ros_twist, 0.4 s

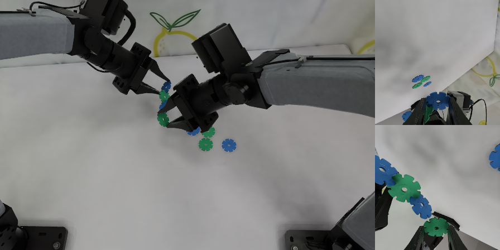R 242 21 94, -1 73 -68, -62 -54 -58, 31. L 330 40 85, 0 -70 -71, 70 -51 51, 31. Camera -68 -29 640, 47 1 -88, 1 -100 -1

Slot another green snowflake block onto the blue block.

right_twist: {linear: {x: 0.000, y: 0.000, z: 0.001}, angular: {x: -0.01, y: 0.01, z: -0.01}}
right_gripper: {position: 0.021}
left_twist: {linear: {x: 0.000, y: 0.000, z: 0.000}, angular: {x: 0.00, y: 0.00, z: 0.00}}
left_gripper: {position: 0.021}
